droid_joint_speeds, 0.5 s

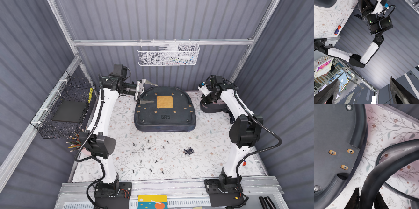R joints 1 115 107 -57 -6 -22, 487 -276 163, 43 13 -89, 41 -91 6, 22. L joints -10 109 129 -75 73 -76, 348 70 400, 0 -97 -26, 63 -21 75, 76. Camera -126 63 881, 64 -1 -77, -3 -100 -1

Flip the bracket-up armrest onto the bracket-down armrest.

[0.00, 0.01, 0.01, -0.02, 0.00, 0.00, 1.00, 0.00, 0.00, 0.00, 0.00, 0.00, 0.00, 0.15]
